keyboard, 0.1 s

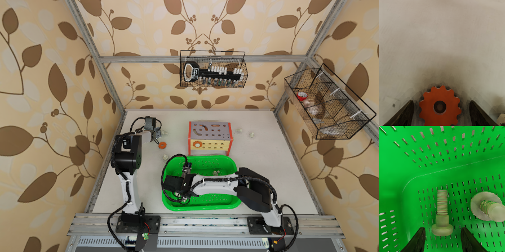R -46 850 301, -12 87 48, 97 21 -14, 46. L -261 859 637, -19 77 62, 96 0 29, 71. Camera 875, -1 77 63, 100 1 0

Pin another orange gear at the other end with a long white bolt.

R> x45 L> x40
